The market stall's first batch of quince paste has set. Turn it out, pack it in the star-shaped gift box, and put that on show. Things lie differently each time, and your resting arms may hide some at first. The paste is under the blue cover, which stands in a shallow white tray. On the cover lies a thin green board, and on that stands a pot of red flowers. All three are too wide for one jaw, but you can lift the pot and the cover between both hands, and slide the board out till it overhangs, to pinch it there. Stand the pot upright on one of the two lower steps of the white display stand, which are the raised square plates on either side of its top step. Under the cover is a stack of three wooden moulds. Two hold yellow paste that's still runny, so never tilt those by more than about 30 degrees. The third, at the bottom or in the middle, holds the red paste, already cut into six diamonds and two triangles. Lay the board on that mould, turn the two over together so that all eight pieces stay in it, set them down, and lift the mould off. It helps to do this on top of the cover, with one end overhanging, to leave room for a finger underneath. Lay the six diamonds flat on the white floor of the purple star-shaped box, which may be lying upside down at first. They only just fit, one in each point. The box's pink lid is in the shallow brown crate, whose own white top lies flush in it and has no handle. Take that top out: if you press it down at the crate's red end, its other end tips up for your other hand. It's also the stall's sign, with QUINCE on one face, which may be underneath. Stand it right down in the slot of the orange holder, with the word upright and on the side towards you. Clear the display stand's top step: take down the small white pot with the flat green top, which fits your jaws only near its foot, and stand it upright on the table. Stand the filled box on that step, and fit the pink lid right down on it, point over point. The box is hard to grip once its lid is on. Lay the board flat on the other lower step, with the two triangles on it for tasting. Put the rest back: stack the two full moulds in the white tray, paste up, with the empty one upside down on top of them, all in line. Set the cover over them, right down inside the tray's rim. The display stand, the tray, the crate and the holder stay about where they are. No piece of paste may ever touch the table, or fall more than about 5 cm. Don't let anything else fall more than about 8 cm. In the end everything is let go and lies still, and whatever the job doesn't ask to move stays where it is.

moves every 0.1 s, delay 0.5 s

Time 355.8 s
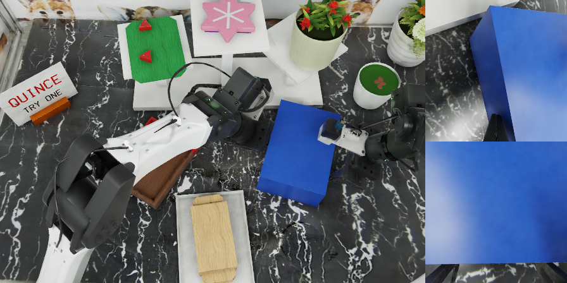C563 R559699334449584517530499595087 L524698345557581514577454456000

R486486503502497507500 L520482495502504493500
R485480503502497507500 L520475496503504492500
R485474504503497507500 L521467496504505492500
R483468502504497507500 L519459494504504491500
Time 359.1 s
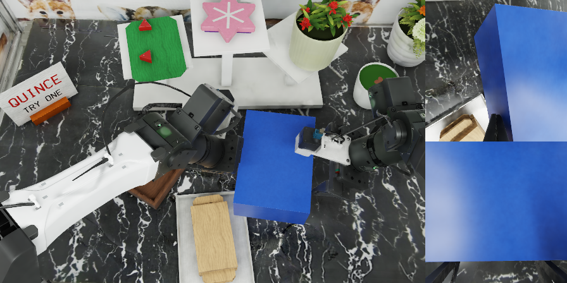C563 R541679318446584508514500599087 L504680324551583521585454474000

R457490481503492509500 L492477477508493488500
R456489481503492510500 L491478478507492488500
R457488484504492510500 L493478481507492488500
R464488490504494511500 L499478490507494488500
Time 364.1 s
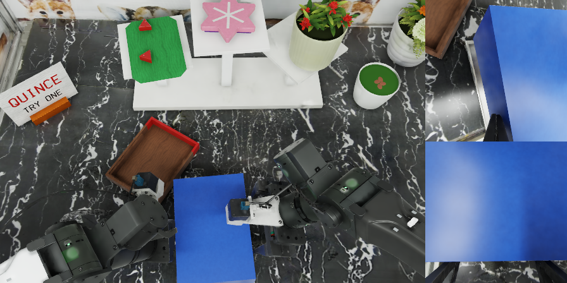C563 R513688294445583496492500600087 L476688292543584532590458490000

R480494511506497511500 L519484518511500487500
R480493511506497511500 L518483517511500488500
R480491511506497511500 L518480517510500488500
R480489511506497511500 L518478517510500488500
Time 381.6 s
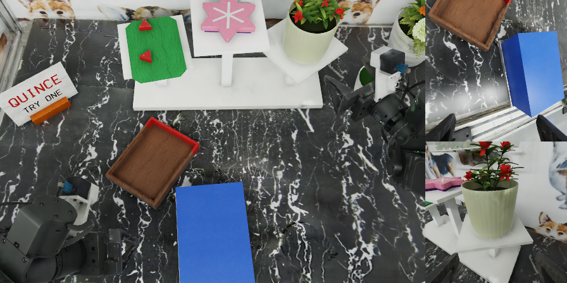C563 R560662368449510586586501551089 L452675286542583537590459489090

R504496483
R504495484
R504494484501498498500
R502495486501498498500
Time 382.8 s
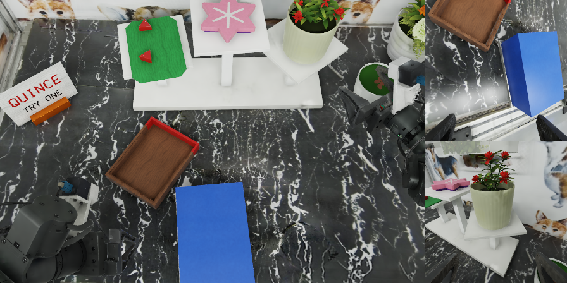C563 R564659360448511585586501552089 L452675286542583537590459489090

hold
hold
hold
hold
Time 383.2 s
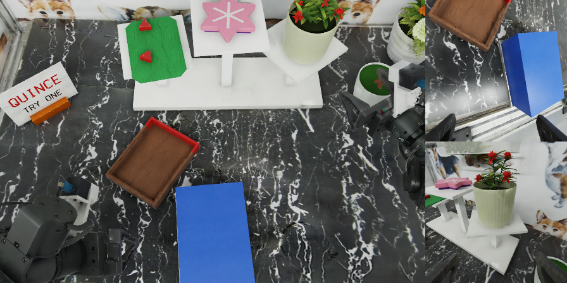C563 R564659358447510584585500553089 L452675286542583537590459489090

hold
hold
hold
hold
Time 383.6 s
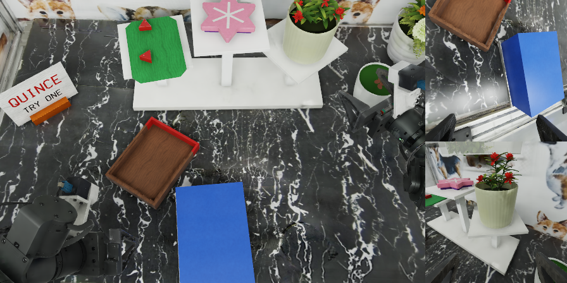C563 R563659358447510584585499553089 L452675286542583537590459489090

hold
hold
hold
hold
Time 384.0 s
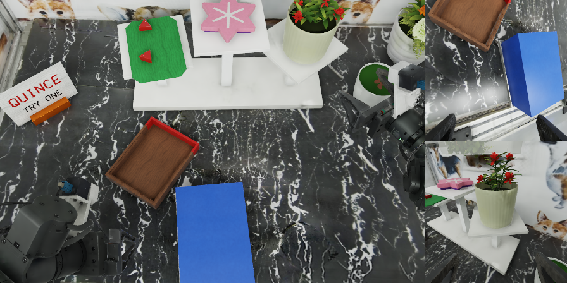C563 R563659358447510584585499553089 L452675286542583537590459489090

hold
hold
hold
hold
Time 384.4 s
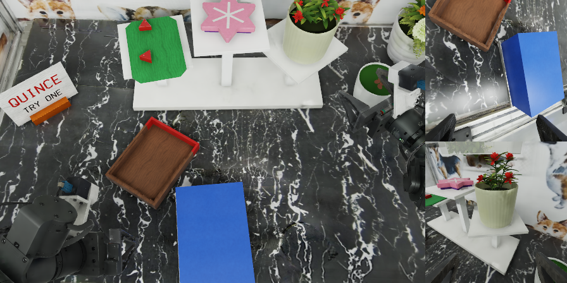C563 R563659358447510584585499553089 L452675286542583537590459489090

done
